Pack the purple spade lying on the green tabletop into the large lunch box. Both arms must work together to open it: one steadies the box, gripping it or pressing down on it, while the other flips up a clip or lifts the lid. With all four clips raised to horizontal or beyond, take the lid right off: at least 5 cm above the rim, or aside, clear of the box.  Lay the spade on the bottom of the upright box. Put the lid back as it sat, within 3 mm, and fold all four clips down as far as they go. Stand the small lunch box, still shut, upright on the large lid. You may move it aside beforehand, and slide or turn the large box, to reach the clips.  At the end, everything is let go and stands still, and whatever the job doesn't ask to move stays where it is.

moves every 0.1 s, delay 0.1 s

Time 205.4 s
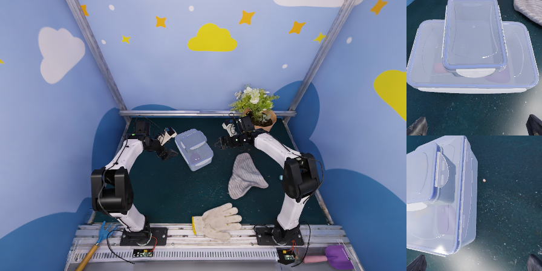C550 R527678389437572531574541554091 L460678377559572536549504413092

hold
hold
hold
hold
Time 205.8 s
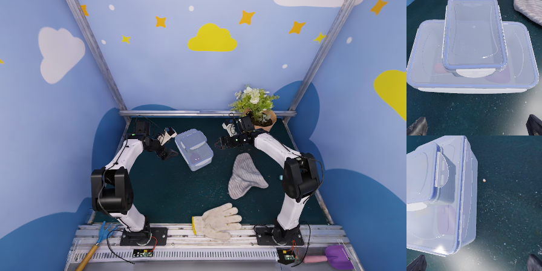C550 R527678389437572531574541554091 L460678378559572536549504413092

hold
hold
hold
hold
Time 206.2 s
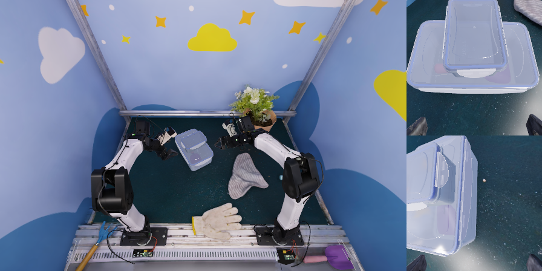C550 R527678389437572531574541554091 L460677378559572537549504413092

hold
hold
hold
hold
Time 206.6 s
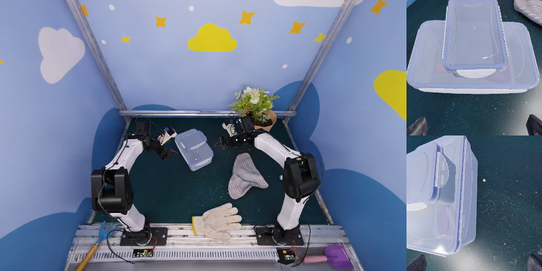C550 R527678389437572531574541554091 L460677378559572537549504413092

done
